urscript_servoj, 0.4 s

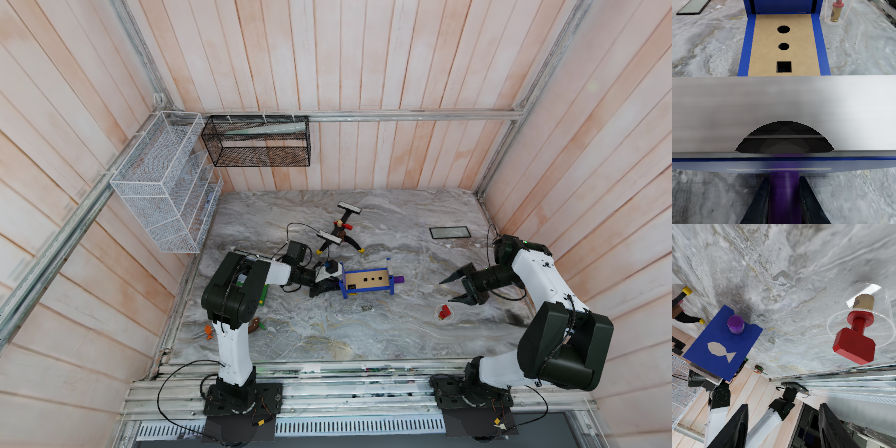R joints -18 83 60 -75 -40 38, 232 -265 136, 9 65 -75, -83 -36 -42, 49. L joints -19 113 53 0 56 55, 315 47 25, -1 -87 -49, -100 1 0, 20. Camera -117 59 880, 63 -1 -78, -2 -100 0
servoj([-0.3114, 1.4446, 1.0504, -1.3156, -0.7039, 0.6565]) # right
rq_move(120) # right
servoj([-0.3334, 1.9770, 0.9274, 0.0065, 0.9760, 0.9637]) # left
rq_move(201) # left

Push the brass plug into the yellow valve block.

servoj([-0.3368, 1.5119, 1.1154, -1.4265, -0.4987, 0.8501]) # right
rq_move(117) # right
servoj([-0.3764, 1.9168, 0.8883, 0.0497, 0.8467, 0.8491]) # left
rq_move(237) # left
